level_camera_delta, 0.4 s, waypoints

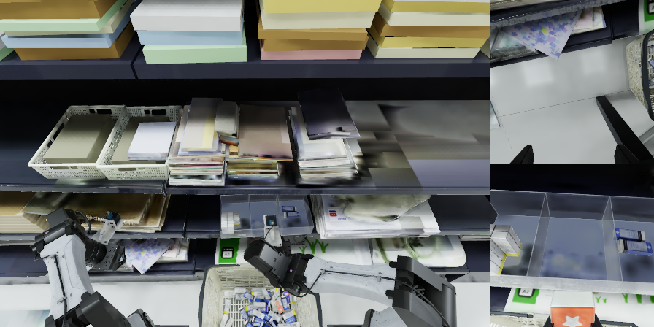R 73 774 350, -6 57 82, 99 -3 10, 24. L -395 757 275, 5 98 21, 98 -1 -18, 63. Camera 882, 0 76 65, 100 0 0

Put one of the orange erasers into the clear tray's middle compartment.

R482497574506504505490 L500500500500500500499
